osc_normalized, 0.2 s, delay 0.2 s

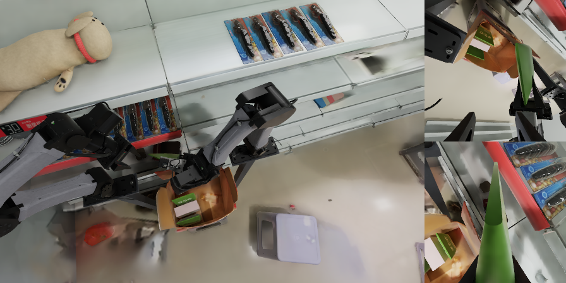R 24 14 54, 58 43 -69, 80 -48 37, 28. L 34 154 171, -16 -32 -93, 59 -79 17, 46. Camera -233 -52 816, 37 -10 -92, -27 -96 0

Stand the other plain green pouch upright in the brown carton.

[-0.028, 0.075, -0.041, 0.082, -0.042, -0.044, 1.00, 0.002, 0.001, 0.000, -0.001, -0.006, -0.005, 0.01]
